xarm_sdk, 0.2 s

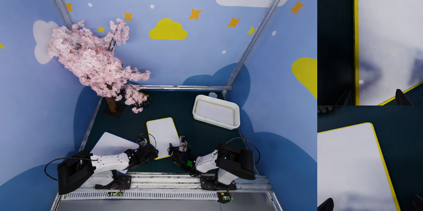R 224 -86 34, 88 14 -45, 8 -98 -15, 96. L 166 76 29, 45 -43 -78, 19 -81 56, 56. Camera -126 55 888, 63 -1 -78, 0 -100 1
right.set_servo_cartesian([223.9, -86.4, 34.3, -161.2, -61.5, -12.0])
right.set_gripper_position(844)
left.set_servo_cartesian([165.8, 75.8, 29.0, 144.4, -16.5, 24.5])
left.set_gripper_position(491)

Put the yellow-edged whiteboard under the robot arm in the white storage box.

right.set_servo_cartesian([225.2, -90.1, 29.5, -153.5, -63.3, -22.1])
right.set_gripper_position(850)
left.set_servo_cartesian([161.0, 81.8, 21.3, 146.7, -16.0, 23.5])
left.set_gripper_position(499)
